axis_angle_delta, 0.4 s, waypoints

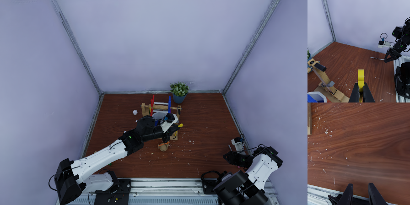R 132 -352 104, 41 32 -86, -8 -92 -38, 27. L 212 -50 314, 34 -91 -24, -94 -35 2, 8. Camera -104 50 895, 64 3 -77, 1 -100 -3

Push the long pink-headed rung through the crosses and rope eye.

right position: -2.6 -5.0 -2.2; rotation: -0.75 -0.65 0.11 17.7; gripper: 2.7
left position: 1.1 2.5 1.1; rotation: 0.39 0.08 0.92 15.3; gripper: 0.0
